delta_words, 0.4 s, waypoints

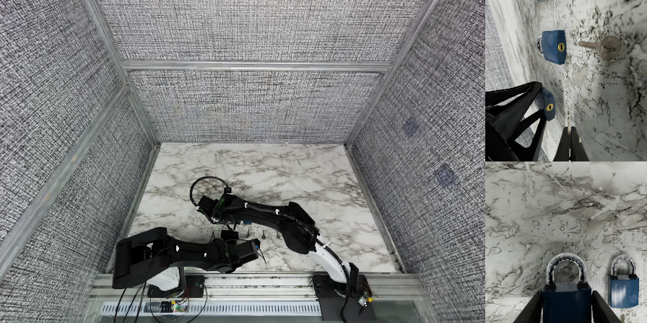R -47 847 383, 8 91 40, 100 -9 0, 46. L -45 842 307, -1 64 77, -3 77 -64, 1. Camera 887, 0 77 64, 100 -1 0

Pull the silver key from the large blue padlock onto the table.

R right 3 down 20 tipaway 1 cw 1 close 46 L down 13 near 1 tipaway 0 close 1
